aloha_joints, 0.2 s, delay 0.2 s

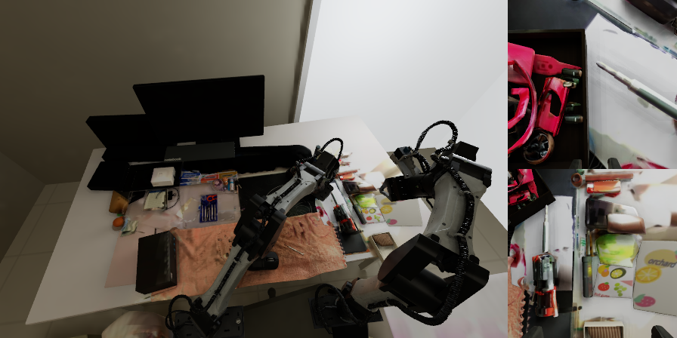R joints -44 87 87 -69 -21 -44, 283 -395 221, 49 4 -87, 8 -100 0, 67. L joints -47 139 123 -45 4 5, 393 -228 62, 27 -40 -88, -80 -60 2, 17. Camera -49 63 804, 62 -4 -79, -9 -100 -2
[-0.817, 2.434, 2.147, -0.787, 0.072, 0.090, 0.18, -0.763, 1.517, 1.515, -1.207, -0.372, -0.776, 0.71]

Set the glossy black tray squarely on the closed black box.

[-0.812, 2.442, 2.176, -0.777, 0.064, 0.090, 0.17, -0.764, 1.536, 1.516, -1.203, -0.385, -0.778, 0.70]
